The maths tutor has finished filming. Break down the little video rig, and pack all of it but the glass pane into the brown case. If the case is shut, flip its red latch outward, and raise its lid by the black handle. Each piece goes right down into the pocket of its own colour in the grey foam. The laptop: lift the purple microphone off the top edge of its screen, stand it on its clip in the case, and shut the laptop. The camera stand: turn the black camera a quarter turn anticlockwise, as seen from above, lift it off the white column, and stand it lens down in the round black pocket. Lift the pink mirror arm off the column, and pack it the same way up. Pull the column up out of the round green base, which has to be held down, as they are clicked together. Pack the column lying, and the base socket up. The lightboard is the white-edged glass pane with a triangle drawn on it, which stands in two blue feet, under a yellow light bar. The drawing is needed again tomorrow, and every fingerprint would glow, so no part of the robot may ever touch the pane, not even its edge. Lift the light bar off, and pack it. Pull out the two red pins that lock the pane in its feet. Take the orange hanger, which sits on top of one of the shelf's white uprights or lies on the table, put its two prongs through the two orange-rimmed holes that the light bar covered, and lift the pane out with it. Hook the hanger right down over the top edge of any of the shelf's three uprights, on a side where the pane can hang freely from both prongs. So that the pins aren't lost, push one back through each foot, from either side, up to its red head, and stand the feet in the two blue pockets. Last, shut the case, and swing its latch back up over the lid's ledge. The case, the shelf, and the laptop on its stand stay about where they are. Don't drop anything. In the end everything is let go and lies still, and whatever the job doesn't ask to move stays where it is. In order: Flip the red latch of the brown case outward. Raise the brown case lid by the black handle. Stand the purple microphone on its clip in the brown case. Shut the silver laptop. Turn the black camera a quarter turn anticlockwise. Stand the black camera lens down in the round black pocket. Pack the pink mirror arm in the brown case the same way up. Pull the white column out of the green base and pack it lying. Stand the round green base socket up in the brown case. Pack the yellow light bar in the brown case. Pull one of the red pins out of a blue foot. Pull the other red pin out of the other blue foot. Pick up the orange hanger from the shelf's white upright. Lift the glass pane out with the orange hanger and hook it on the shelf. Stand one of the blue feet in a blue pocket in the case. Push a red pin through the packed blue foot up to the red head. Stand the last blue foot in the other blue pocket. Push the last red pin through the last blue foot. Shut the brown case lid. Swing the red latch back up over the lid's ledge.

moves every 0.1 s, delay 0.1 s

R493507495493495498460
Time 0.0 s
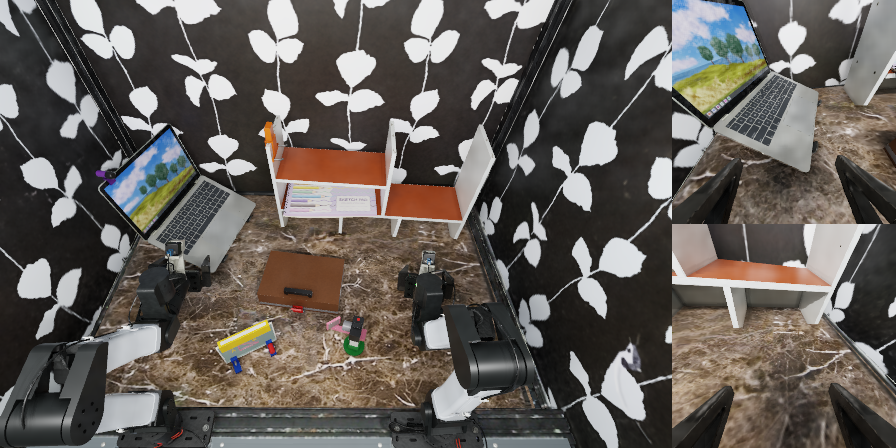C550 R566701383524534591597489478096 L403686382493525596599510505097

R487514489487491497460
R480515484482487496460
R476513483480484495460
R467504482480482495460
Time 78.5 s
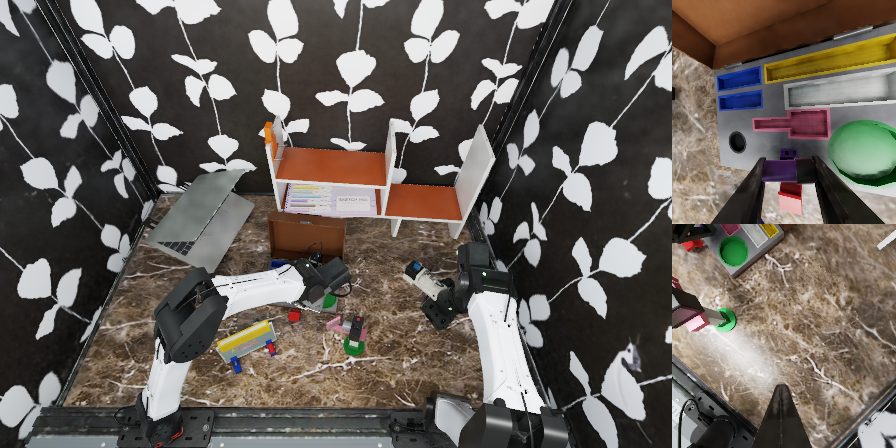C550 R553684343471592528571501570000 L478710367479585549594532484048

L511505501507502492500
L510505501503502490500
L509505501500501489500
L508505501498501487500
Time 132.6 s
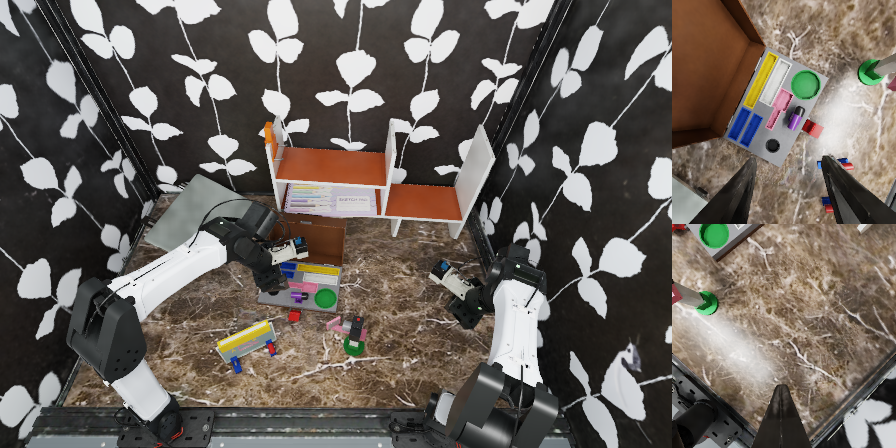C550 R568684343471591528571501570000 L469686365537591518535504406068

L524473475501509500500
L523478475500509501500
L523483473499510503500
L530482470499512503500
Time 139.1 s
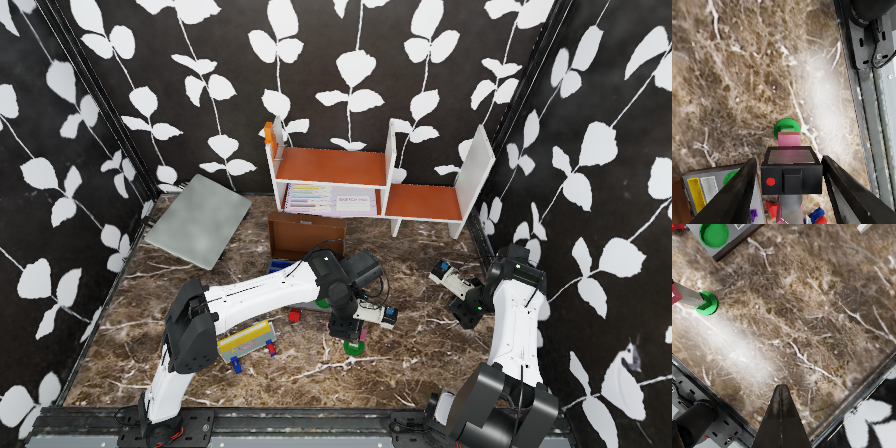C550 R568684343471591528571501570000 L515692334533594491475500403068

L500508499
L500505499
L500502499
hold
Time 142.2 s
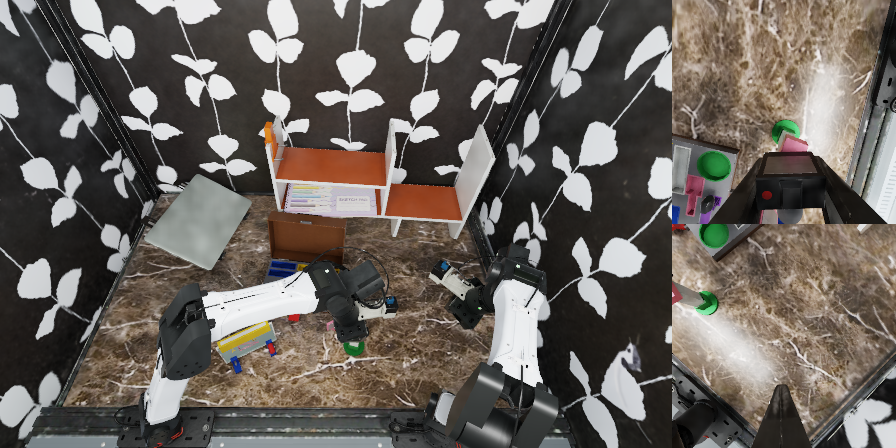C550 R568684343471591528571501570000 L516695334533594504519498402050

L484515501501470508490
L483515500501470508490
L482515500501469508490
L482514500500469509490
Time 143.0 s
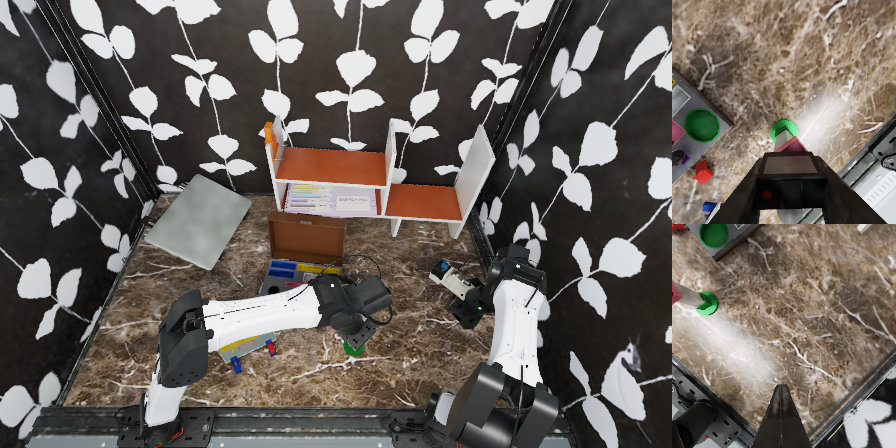C550 R568684343471591528571501570000 L516695334526594522567499426050

L482514498499473510490
L482513498499474510490
L483513497499476510490
L484513497499477509490
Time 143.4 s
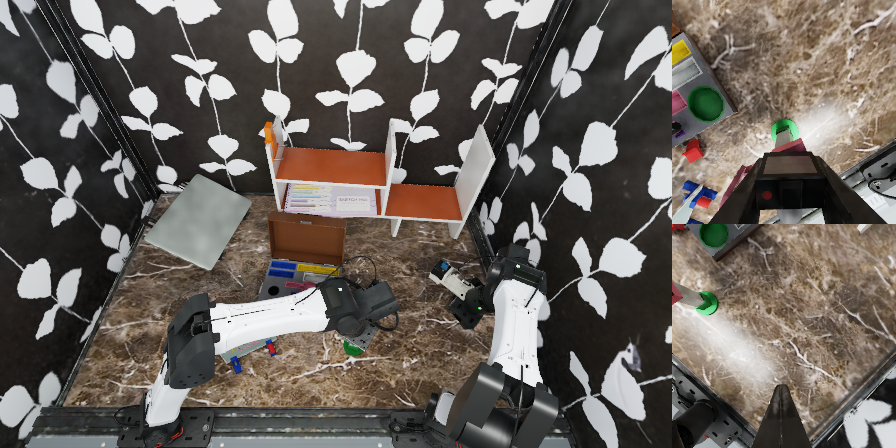C550 R568684343471591528571501570000 L516695335519594528584499445050

L485513497500479509490
L485512497500480509490
L486512497499483509490
L487512497499485508490
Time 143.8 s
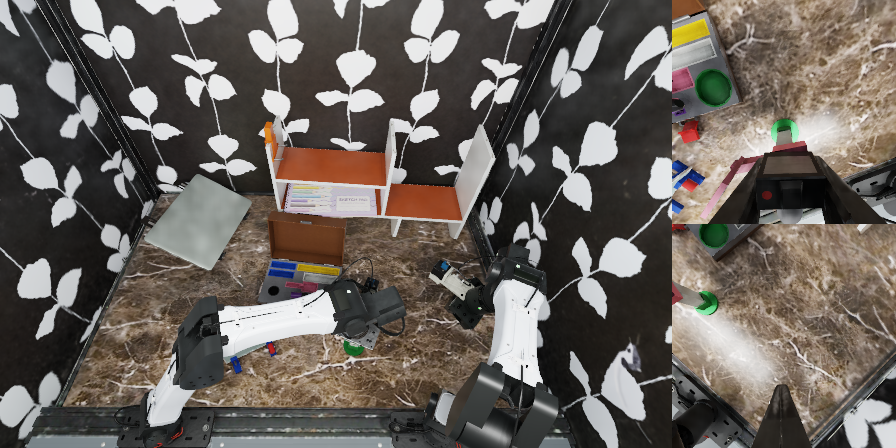C550 R568684343471591528571501570000 L516695335512594531593500463050

L491511498500488507490
L494511500501491506490
L494511500501494506490
L496505501501497504490
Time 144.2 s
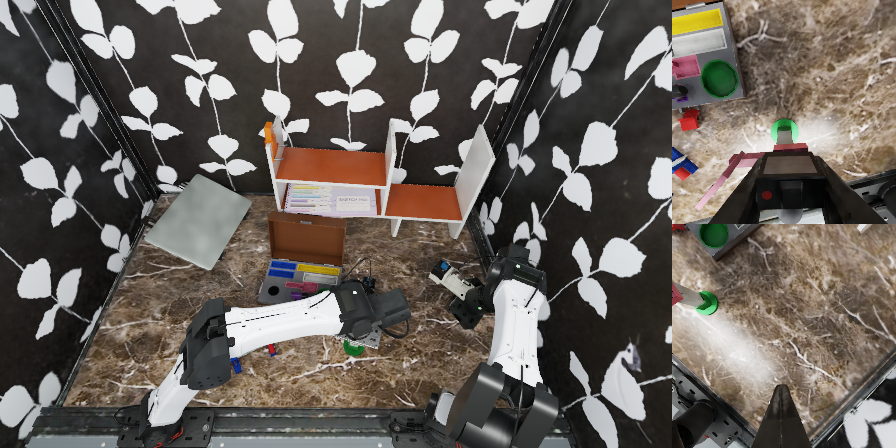C550 R568684343471591528571501570000 L516695335508594533596501474050

L498499502502498502490
L498499502502499502490
L498499502
L498499502
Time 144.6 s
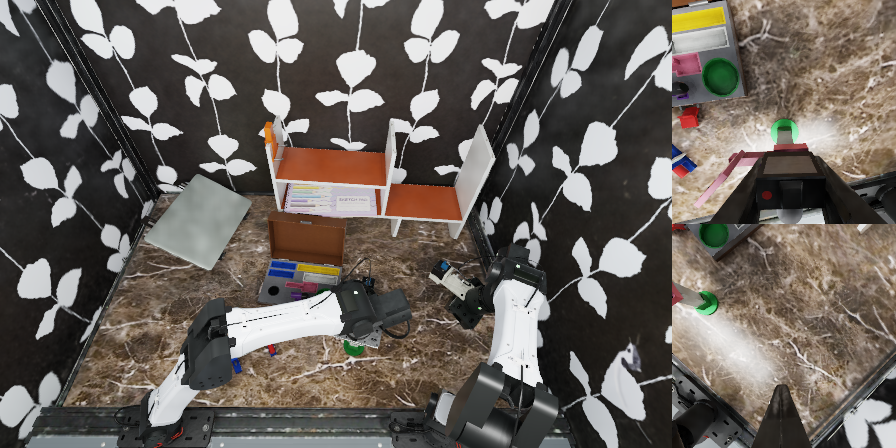C550 R568684343471591528571501570000 L516695335508594533597501475050

L498499502
L498499502
L498499502
L498499502
L498499502
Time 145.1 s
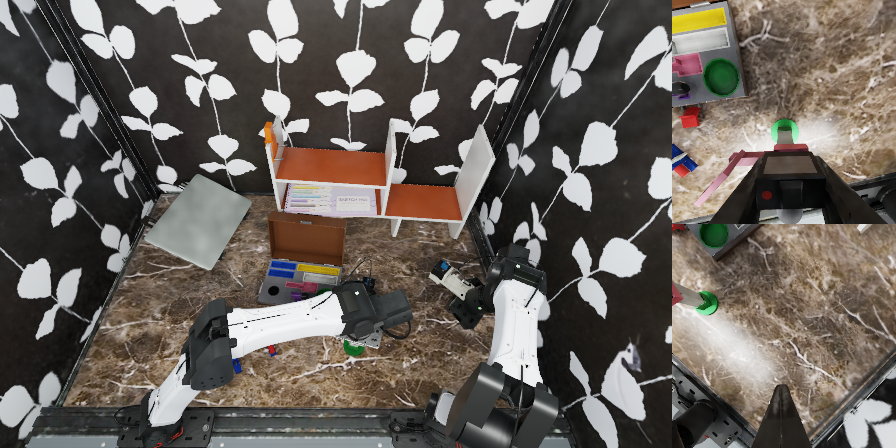C550 R568684343471591528571501570000 L516695335507594533597502475050

L498499502
L498500502
L499500502
hold
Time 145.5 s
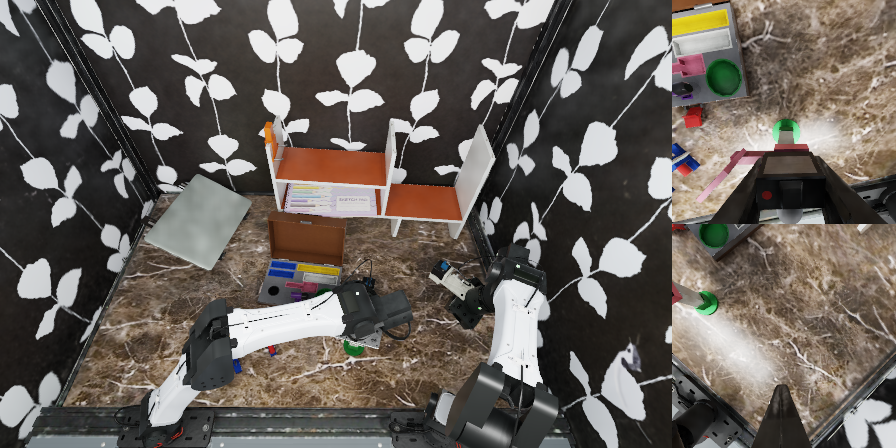C550 R568684343471591528571501570000 L516695335506594534597503476050

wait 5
L499500501500500500515
L500500501500500500515
L499500501500500500514
hold
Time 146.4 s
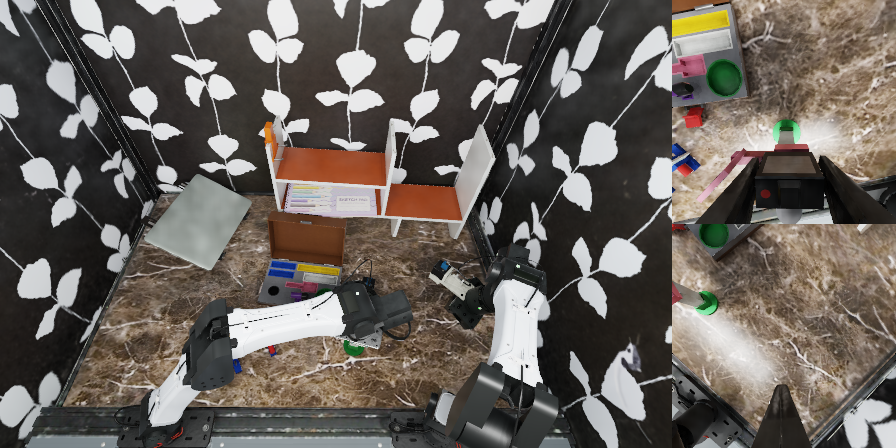C550 R568684343471591528571501570000 L515694335506594534597503476063

hold
hold
hold
hold
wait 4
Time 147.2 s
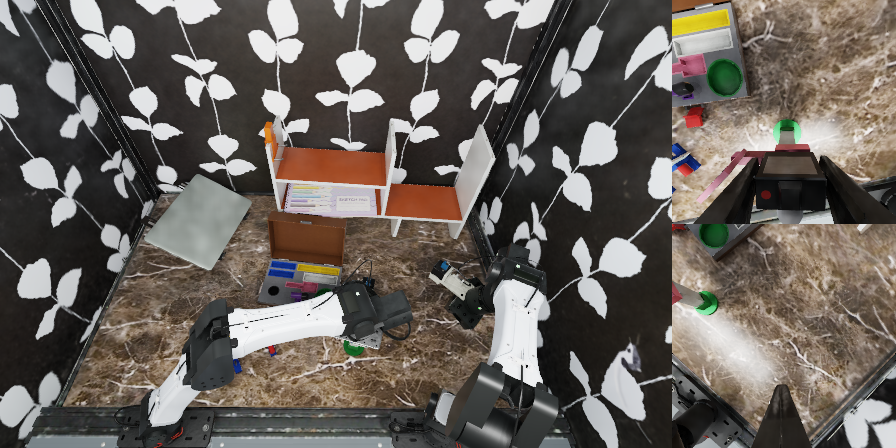C550 R568684343471591528571501570000 L515695335505594534597503476064

hold
L499499501
L498498502500499500500
L498498502
L499497502
L499497502
L499497502
L499497502
L499497502
L499497502
L500497501
L500497500
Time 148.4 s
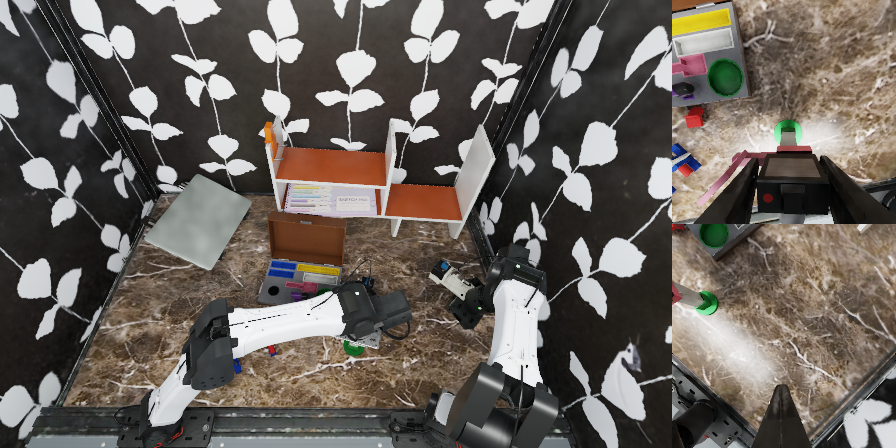C550 R568684343471591528571501570000 L515695335505594534597504476064

L500498500
L500498500
L500498500
L500498500
L500498500
L500498500
L500498500
L500498500
L500498500
L500498500
L500498500
L500498500
L501498500
L500498500
L501498500
L501498500
L501498500500500499460
L501498500500500499460
L501498500500500499460
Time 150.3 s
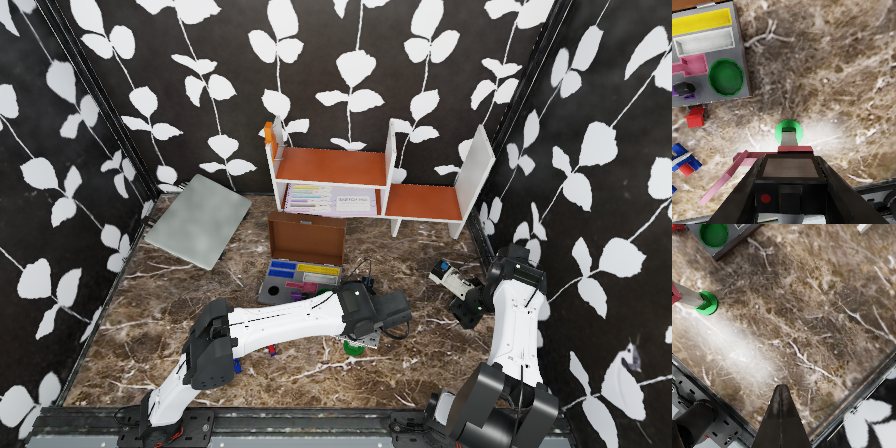C550 R568684343471591528571501570000 L515695335505594534597504476052

L501498500500500499460
L501498500500500499460
L501498500500500499460
hold
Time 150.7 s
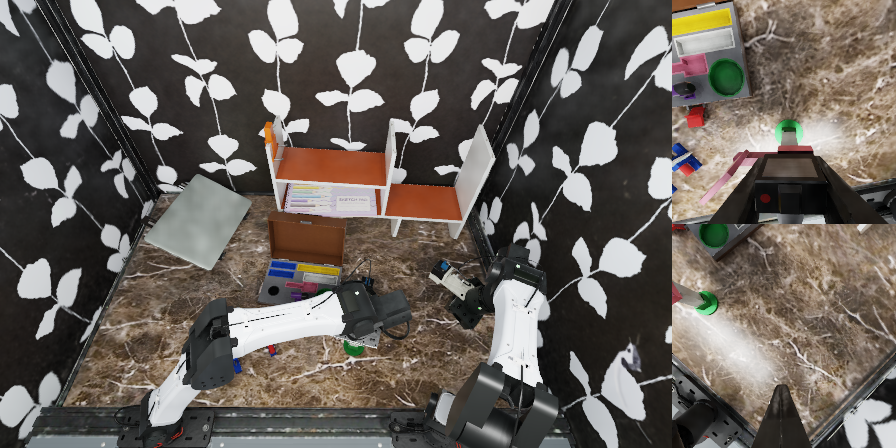C550 R568684343471591528571501570000 L515695335505594534597504476051

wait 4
L501498500
L501496500501500499490
L501492500501500498490
L501489500501500497490
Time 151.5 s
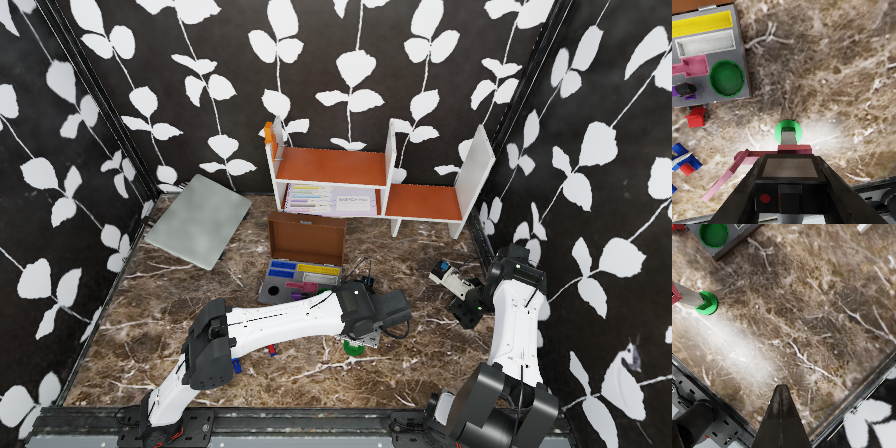C550 R568684343471591528571501570000 L515694335506594534597503476051

L500490500
L500494500
hold
L500502499
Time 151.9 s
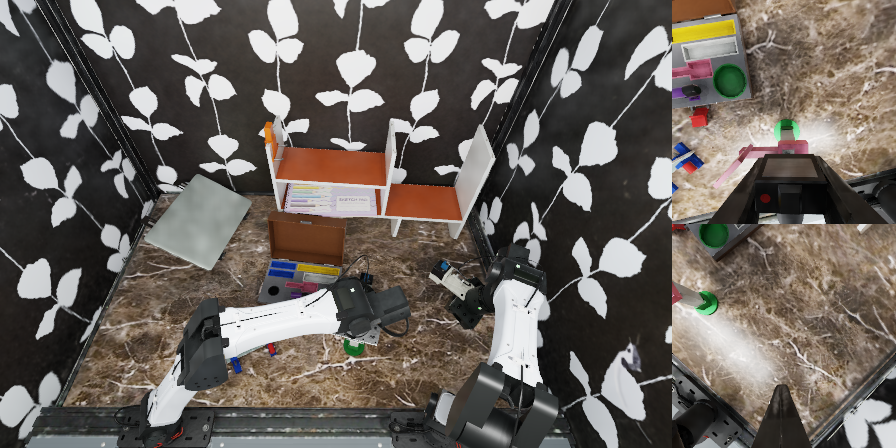C550 R568684343471591528571501570000 L515691336508593535597501476051

L500503499
L500503499
L500503500
L500502500
L500502500
L500502500
L500502500
L500502500
L500502500
L500502500
L500502500
L500502500
L500502500
hold
L500502500
hold
hold
L500502500
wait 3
L503490499500505500490
L506478499500509501490
L494472502500513501490
L477473504499516501490
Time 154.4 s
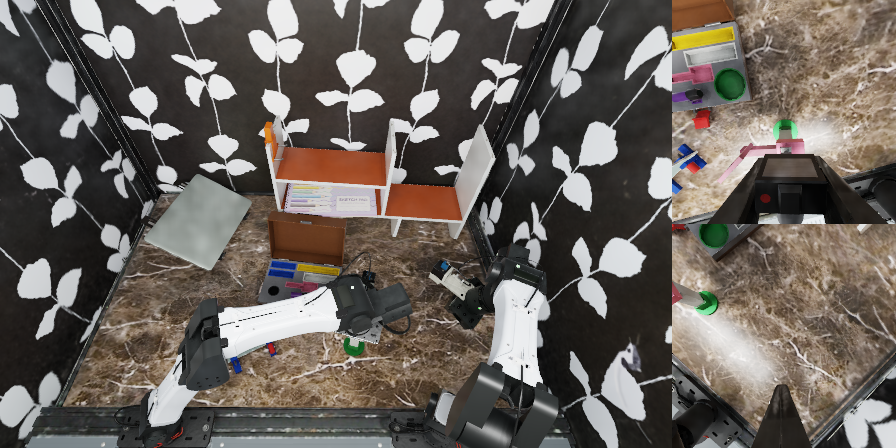C550 R568684343471591528571501570000 L516687336510593536596500472051

L466480504499515503490
L460476506499514501490
L462473507500514498490
L460478505500515499490
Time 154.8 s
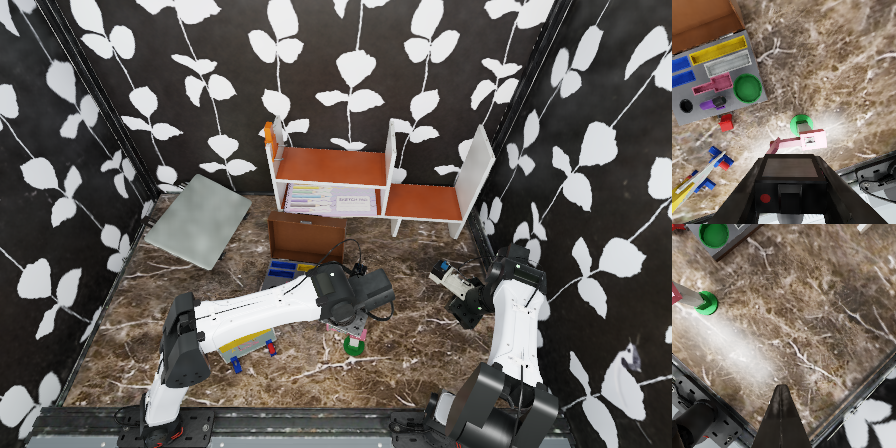C550 R568684343471591528571501570000 L504682338510594532592504460051

L471484504500512498490
L472486504500512498490
L470489504500513498490
L462489505499513499490
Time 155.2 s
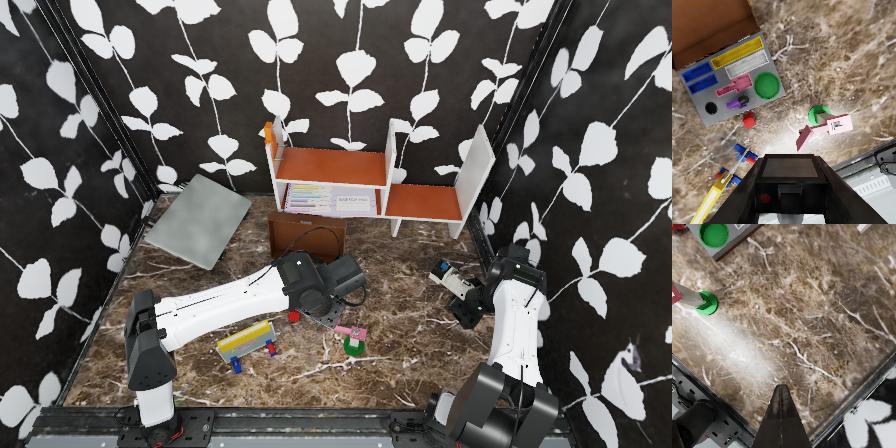C550 R568684343471591528571501570000 L494680340511595530588505452051

L472487504500511497490
L473487504501511497490
L471491503501513497490
L463494504500514498490
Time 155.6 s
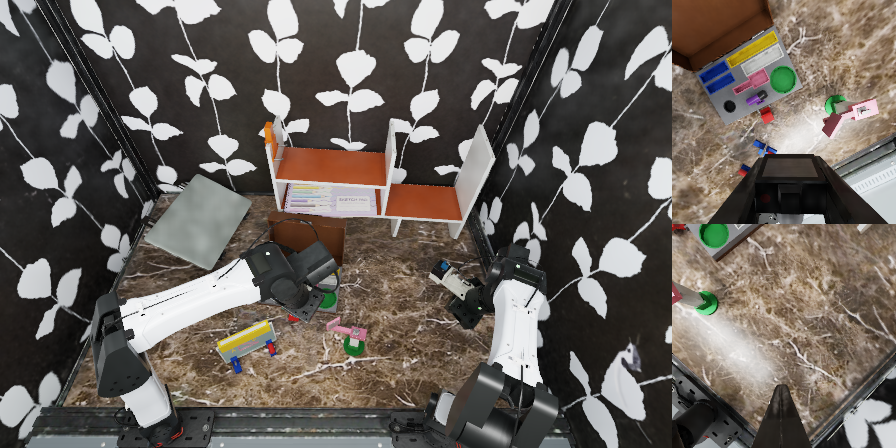C550 R568684343471591528571501570000 L483678342513595528584505445051

L473492504500511497490
L475492504501511497490
L473496504501513497490
L464499503500514498490
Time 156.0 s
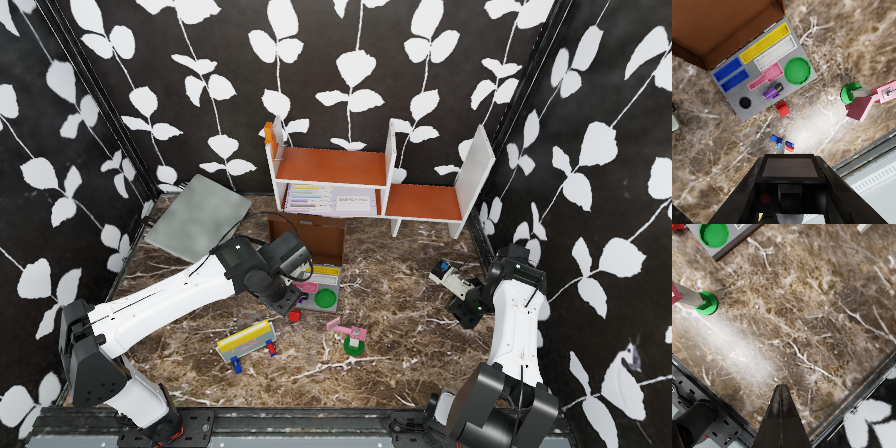C550 R568684343471591528571501570000 L471677345515595526579505439051

L473496504501511497490
L476496504502512496490
L475500504502514496490
L466503505502514497490
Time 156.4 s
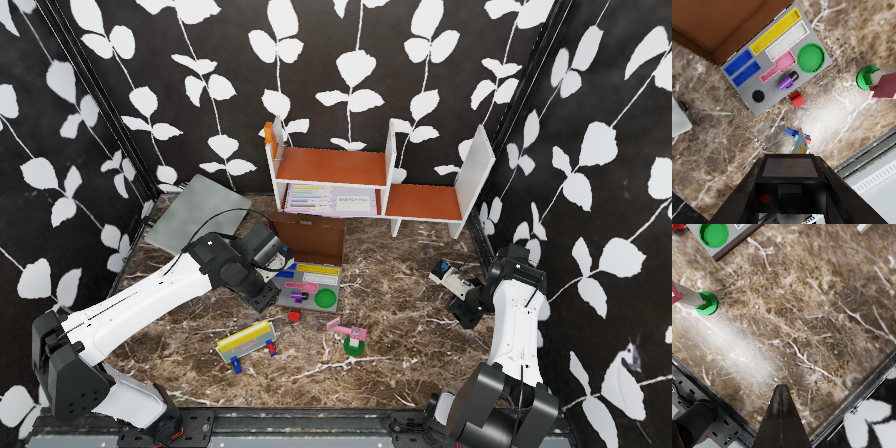C550 R568684343471591528571501570000 L460677347516596525574505433051

L477500505503511497490
L480500505503513496490
L479504506503514496490
L469508509503513496490
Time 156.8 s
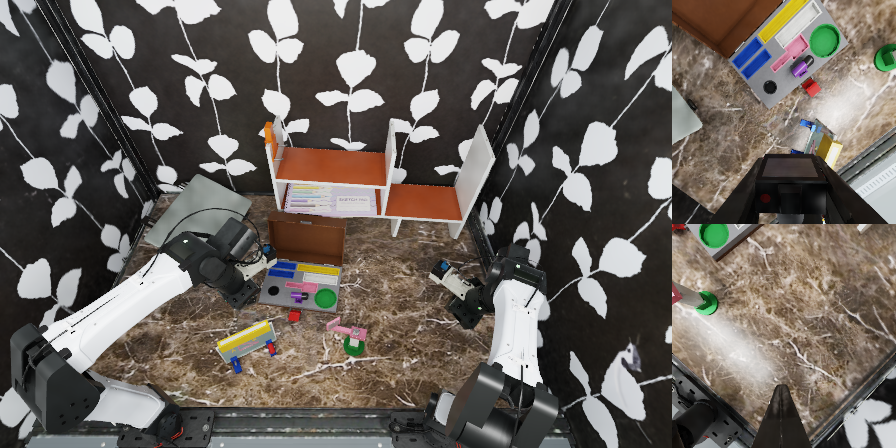C550 R568684343471591528571501570000 L449679350517596523569505428051

L478504506504511497490
L482505507505512496490
L481508508505513496490
L473513511505512496490
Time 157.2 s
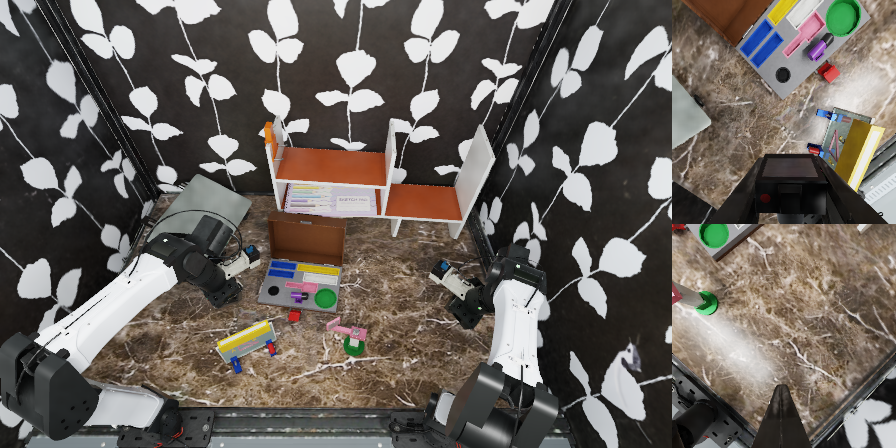C550 R568684343471591528571501570000 L438683352518596522565506424051

L480509509505511497490
L484510509506512497490
L484514511506512497490
L477520512506511497490
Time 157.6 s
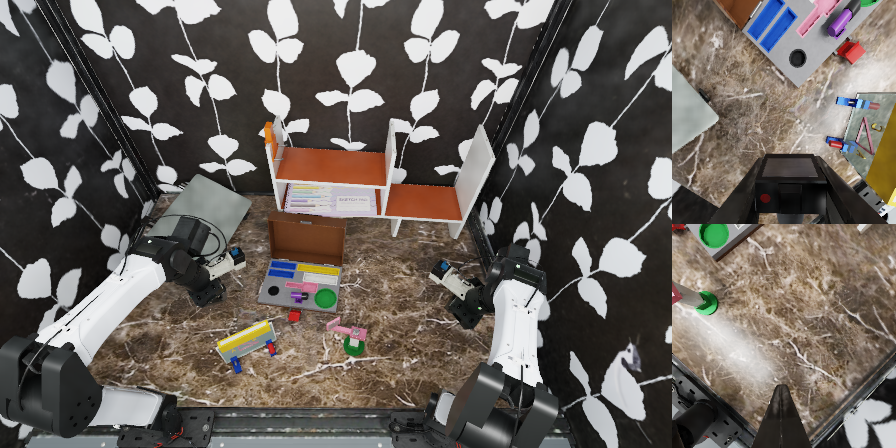C550 R568684343471591528571501570000 L428688355518596522560507421051

L483516510505510497490
L487520511505511497490
L488525512505511497490
L484532511504510498490
